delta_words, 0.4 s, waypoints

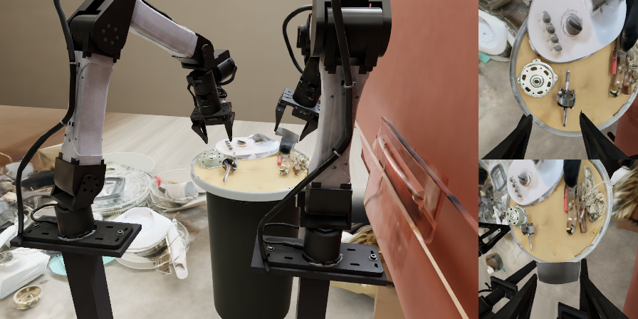R 123 258 805, -27 91 30, 94 32 -14, 59. L -57 309 900, 19 95 23, 97 -16 -17, 63. Camera 404, 0 38 92, 100 0 0

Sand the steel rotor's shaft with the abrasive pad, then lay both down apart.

R left 49 down 87 away 12 tipnear 12 cw 3 tipright 17 close 41 L left 46 up 52 away 1 tipnear 8 cw 8 tipright 27 close 1
